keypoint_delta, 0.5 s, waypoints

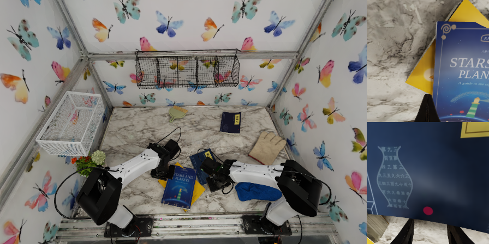R 157 863 302, -3 99 14, 95 -1 31, 43. L -93 812 323, 1 100 2, 98 -1 -20, 0. Camera 878, 0 77 64, 100 0 0

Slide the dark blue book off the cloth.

R489494531499499506490501504 L487475497495501497495500497
